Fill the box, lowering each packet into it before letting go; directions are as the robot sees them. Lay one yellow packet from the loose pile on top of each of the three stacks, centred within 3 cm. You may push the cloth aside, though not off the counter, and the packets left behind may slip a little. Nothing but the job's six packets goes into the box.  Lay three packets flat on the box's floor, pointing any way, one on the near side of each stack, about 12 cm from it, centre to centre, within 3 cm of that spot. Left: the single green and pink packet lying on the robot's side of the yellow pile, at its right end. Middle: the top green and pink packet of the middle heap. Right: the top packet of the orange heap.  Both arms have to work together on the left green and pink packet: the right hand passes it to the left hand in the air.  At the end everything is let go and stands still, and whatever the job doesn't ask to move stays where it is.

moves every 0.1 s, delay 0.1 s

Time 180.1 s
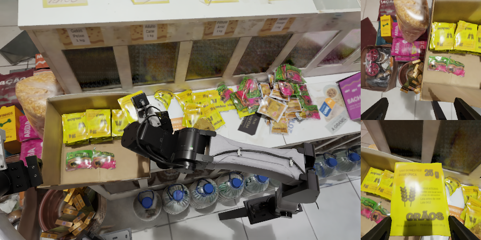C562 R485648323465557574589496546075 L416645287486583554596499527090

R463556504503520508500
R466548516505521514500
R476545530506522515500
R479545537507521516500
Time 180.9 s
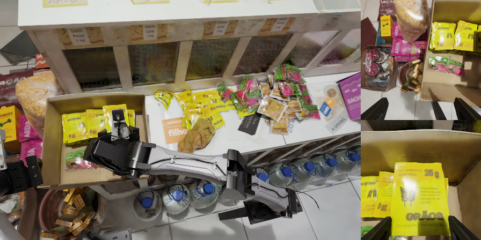C562 R465676329474554580597512523075 L416645287486583554596499527090

R504534509504506497500
R505536509504506496500
R507540509503506494500
R509541509503506493500
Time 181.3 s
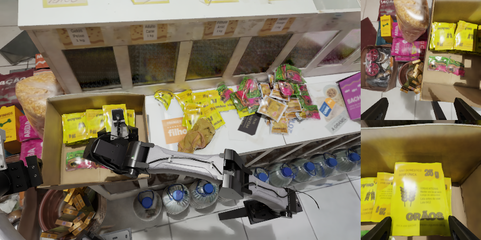C562 R464678330474554580597513523075 L416645287486583554596499527090

R509535509503506494500
R509528509504505496500
R509525508504505496500
R509525507504505496500
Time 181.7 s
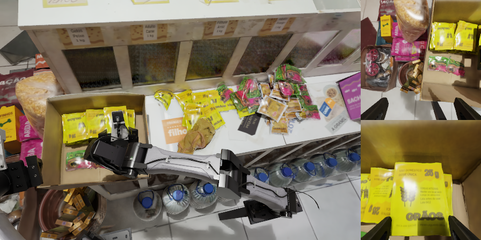C562 R464682330475555580597511522075 L416645287486583554596499527090

R508519507504505496500
R508519507504505496500
R509518507504505496500
R508518506503504496500
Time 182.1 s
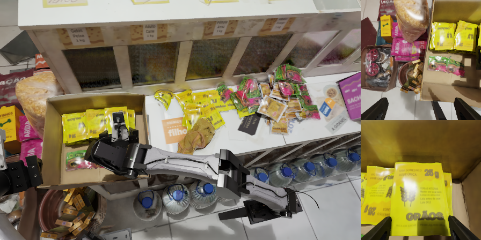C562 R465684331477554581597510521075 L416645287486583554596499527090

R506513504502503497500
R502504502
hold
R499496500
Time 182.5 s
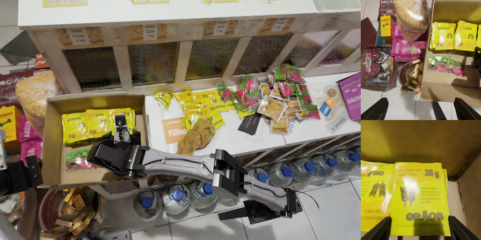C562 R467689332481553583598506518075 L416645287486583554596499527090

R499496499
R499496499
R499497499
R499497499
R499497499
R499497499
R499497499
R499497499
R499497499
R499497499
R499497499
R499497499
R499497499
R499497499499500501514
R499497500499500501510
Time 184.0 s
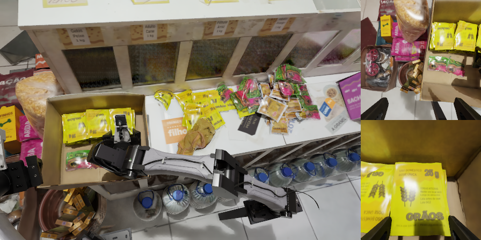C562 R467688333481552583598507518077 L416645287486583554596499527090

R500498500499500500505
R501502499
R502504499
R502505499
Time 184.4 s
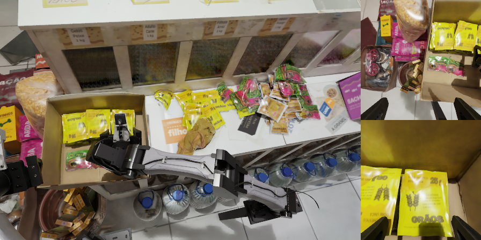C562 R466687333481552583598509518085 L416645287486583554596499527090

R502505499
R501492497500498498500
R501480495502498498500
R494460492504492497500
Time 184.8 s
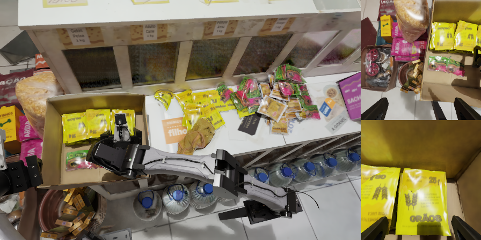C562 R467687333481552583598507518085 L416645287486583554596499527090

R487442492505486496500
R485437490506476488500
R486434488505468482500
R507444488498470478500
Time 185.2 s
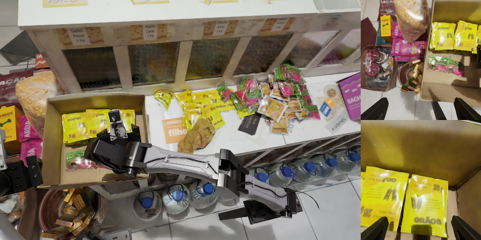C562 R465679332476552582596498529085 L416645287486583554596499527090

R529458489491475476500
R557468492484478470500
R579473497480478464500
R584471507481479467500
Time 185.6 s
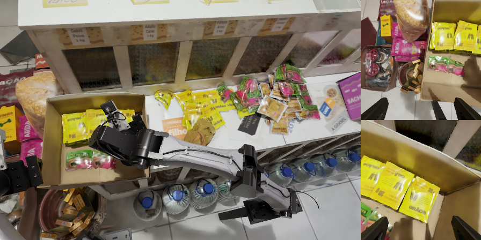C562 R472664329470564570584482552085 L416645287486583554596499527090

R581468511482479473500
R577477514488481483500
R574488516492484491500
R577501515494485494500
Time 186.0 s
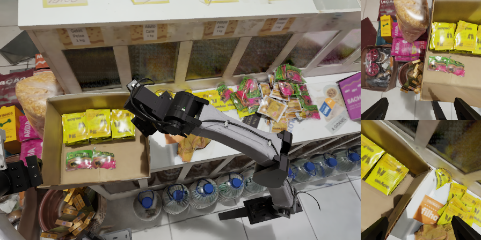C562 R499655336480581555570472565085 L416645287486583554596499527090

R569501520496486500500
R567506521497485501500
R566509522497485501500
R565510521498484500500
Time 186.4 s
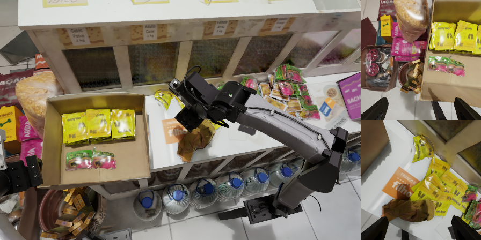C562 R529659343486588546563473572085 L416645287486583554596499527090

R565509522498483500500
R565510521498483500500
R566511522499482500500
R566512521499482500500
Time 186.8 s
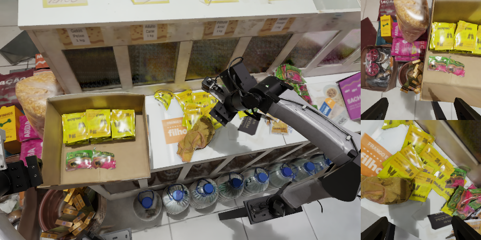C562 R557665351488591539558475577085 L416645287486583554596499527090

R566513521499482500500
R566513522499483500500
R567514522499483499500
R563515521499485499507
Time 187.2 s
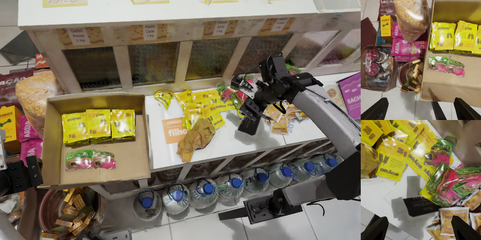C562 R584669359490594533554477581085 L416645287486583554596499527090

R559520520497487498507
R546518518497488499500
R537512518499490500500
R526506514500491501500
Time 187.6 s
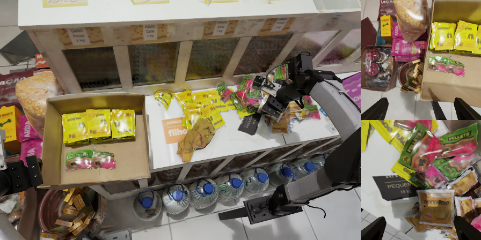C562 R607675365493596528550479584091 L416645287486583554596499527090

R520505511500492502500
R514505508500493503500
R510505507500494503500
R506504505500495503500
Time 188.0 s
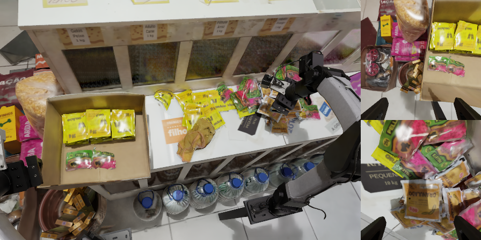C562 R616676368494596528548478585091 L416645287486583554596499527090

R503504505500496503500
R500503503500496504500
R497503502500496504500
R496502502500496504500
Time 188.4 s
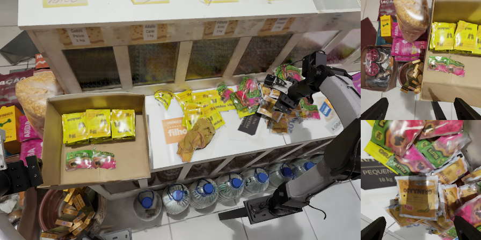C562 R619676369495596528547478585091 L416645287486583554596499527090

R495502501500497504500
R495502501500497504500
R495503500499497504500
R495503500499497503500
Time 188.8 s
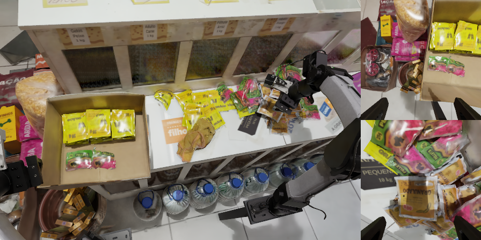C562 R619676370493596528547478586091 L416645287486583554596499527090

R497502500
R498500500
hold
hold
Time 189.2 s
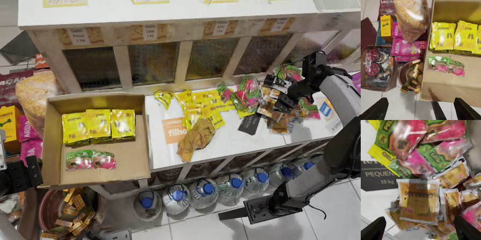C562 R618677370491596527545479587091 L416645287486583554596499527090

hold
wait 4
R502503513511502495500
R503506525522503490500
R499516520525502488500
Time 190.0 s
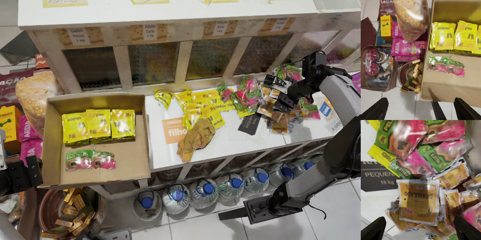C562 R618679370491595528545478587091 L416645287486583554596499527090

R495512515527502487500
R494506514523501489500
R496503513519502492500
R501501515514503494500
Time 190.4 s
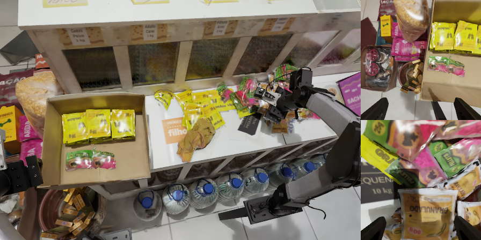C562 R615690368498592539541465584091 L416645287486583554596499527090

R502502511510503496500
R503500511509503497500
R502502509507503497500
R502504506505502497500
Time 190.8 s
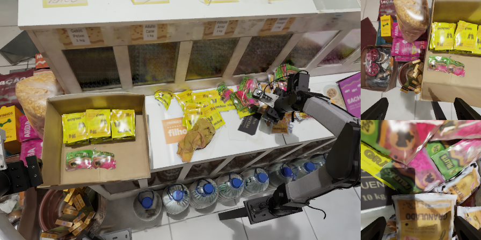C562 R615692370499590544540460582091 L416645287486583554596499527090

R503505505504502498500
R503506505503502498500
R503507504502502498500
R503506504501502498500
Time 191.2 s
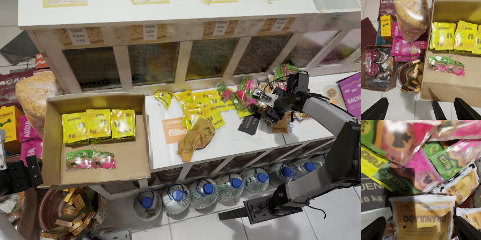C562 R615692371499590544540460582091 L416645287486583554596499527090

R503504504501502499500
R503503504499502500500
R502502504497502502500
R502502503495502503500
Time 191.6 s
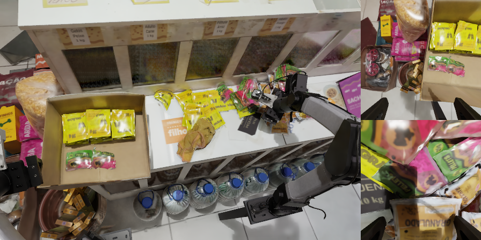C562 R615694371499591542541462583091 L416645287486583554596499527090

R502503500493502504500
R502504501493502504500
R503504505494503503500
R503505505497503502500
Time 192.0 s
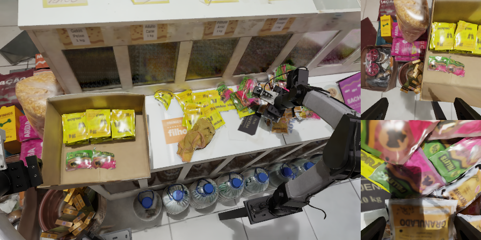C562 R616693372496593537542468585091 L416645287486583554596499527090

R504506505
R504506505
R504506505
R504506505
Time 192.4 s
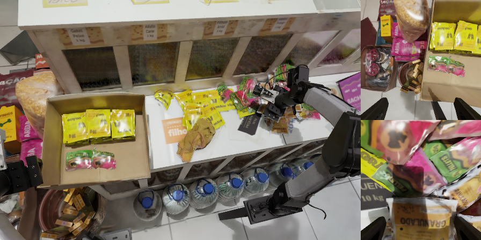C562 R616693372495594534542471586091 L416645287486583554596499527090

R504506506
R504506505
R504506505
R503502504503504496500
R502498502504505493500
R500497503507505492500
R498496505509505491500
R496496507511504491500
R495496508511503491500
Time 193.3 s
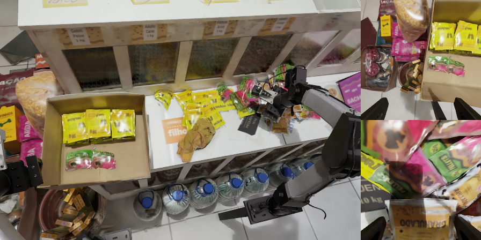C562 R616693372500593536543467584091 L416645287486583554596499527090

R493496509511502492500
R491497510512501492500
R491498508511500494500
R493498505510499495500
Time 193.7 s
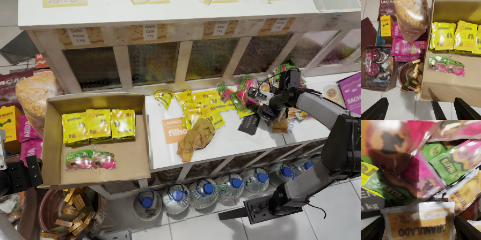C562 R614695373506591541541461582091 L416645287486583554596499527090

R498494505508501496500
R501491505507501497500
R501489506506501497500
R501489506505501497500
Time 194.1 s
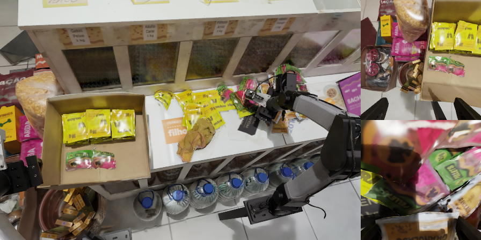C562 R613697373507590542540459582091 L416645287486583554596499527090

R501490505504501498500
R501491504503501499500
R501493503500501500500
R500494501497501501500
R500496501494501503500
R500500498491501504500
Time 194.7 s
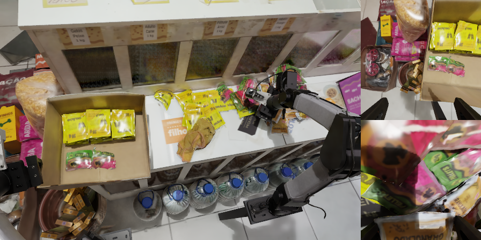C562 R613696374506591541540460582091 L416645287486583554596499527090

R502499502493502504500
R503497507496503503500
R503496507499502502500
R503496508
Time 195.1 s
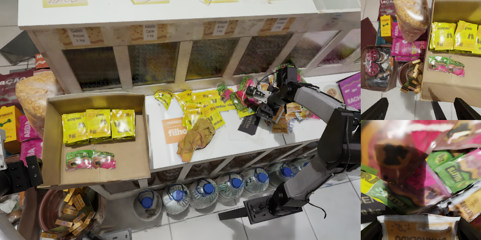C562 R613697374503595532542470586091 L416645287486583554596499527090

R504496508503502500500
R504496508503502500500
R504496508504502500500
R504496508504502499500
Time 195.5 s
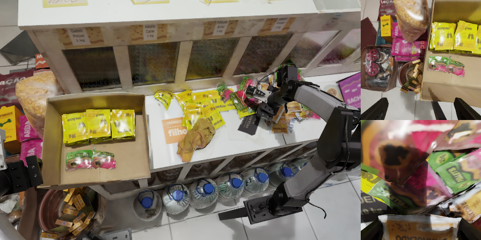C562 R612697374502595531542471586091 L416645287486583554596499527090

R504496508504502499500
R504496508504502499500
R504496508504502499500
R504496508504502499500
R504496508504502499500
R503496508503502499500
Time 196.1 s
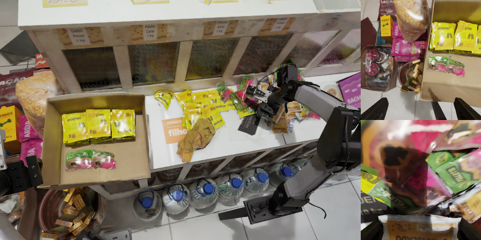C562 R612697374501595531543472586091 L416645287486583554596499527090

R503496507503501499500
R502497505
R502498504502500499500
R502498504502500500495
R502498504502500500495
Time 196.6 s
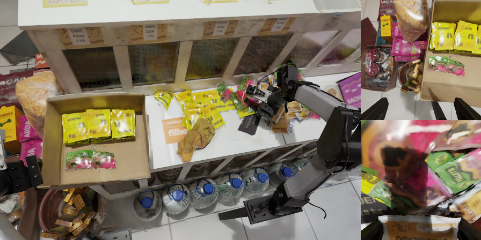C562 R612697374501595531543472586090 L416645287486583554596499527090

R501498503501500499493
R501498502501500499493
R501499502501500499495
R501499502501500499495
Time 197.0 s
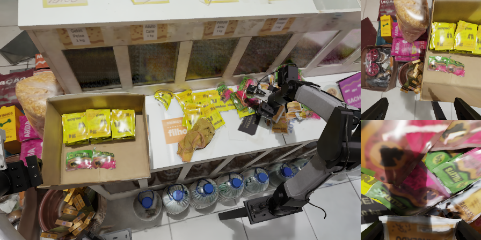C562 R613697374501595532544471585086 L416645287486583554596499527090

R501492496499500499506
R501486490498500499500
R501480489
R501474487
R501470488500500499500
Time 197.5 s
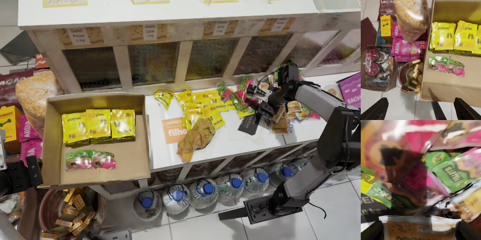C562 R613696374501595531544472585086 L416645287486583554596499527090

R500468490502499499500
R499470490
R498475491
R498479492
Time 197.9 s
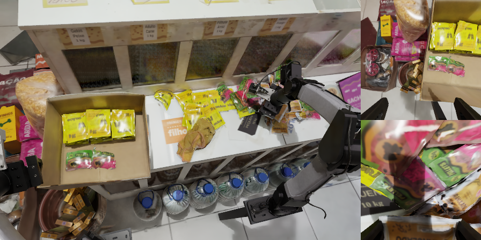C562 R614692374502595532545471585086 L416645287486583554596499527090

R497482491
R495487487
R493490485497498501500
R493493485496498501500
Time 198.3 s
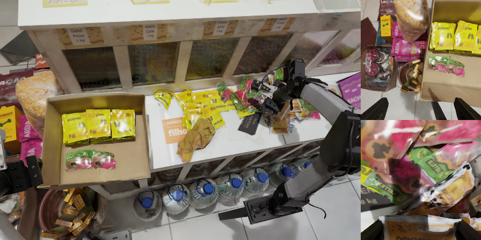C562 R615689376504593536545466583086 L416645287486583554596499527090

R494499485494498501500
R495505486493498501500
R496506489494498501500
R496504494497498501500
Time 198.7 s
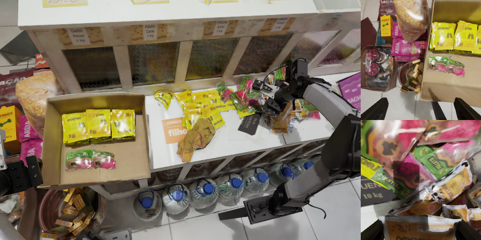C562 R615687373503594534545468583086 L416645287486583554596499527090

R496502497
R496501499
R497501500
R497501500
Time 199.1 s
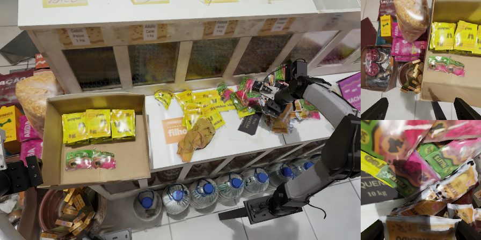C562 R615687372503595532545470584086 L416645287486583554596499527090

R497501500
R498501500
hold
hold
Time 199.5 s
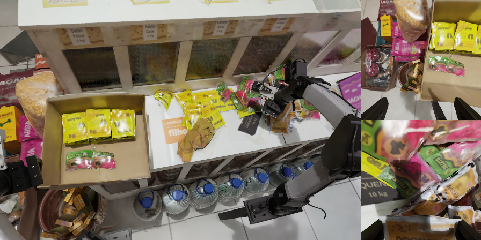C562 R614687372503595533544470585086 L416645287486583554596499527090

hold
hold
R490497492498501501500
R480493485497502503500
R461482475496501505500
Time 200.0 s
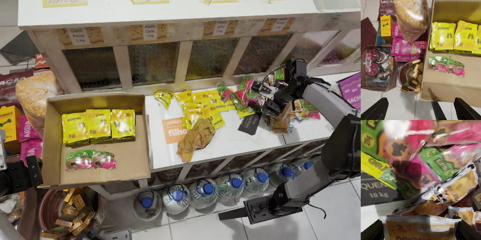C562 R613687372502594533543470585086 L416645287486583554596499527090

R449474468496501506500
R440468464496500507500
R437467463496500507500
R438465465496501507500
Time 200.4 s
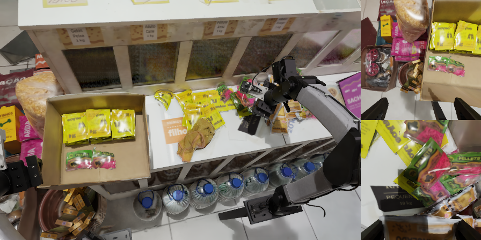C562 R595678364495595532539472588086 L416645287486583554596499527090

R439462468497501507500
R439460471498502507500
R440460470498502507500
R440461470498501506500
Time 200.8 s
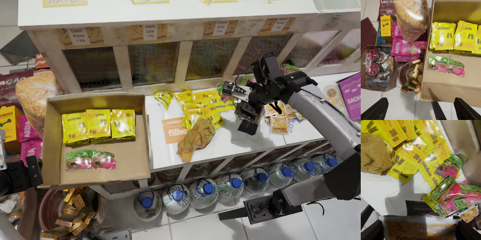C562 R571666354486594531533475591086 L416645287486583554596499527090

R442462470498501505500
R442464472498501505500
R442470475497502503500
R441477477496502502500
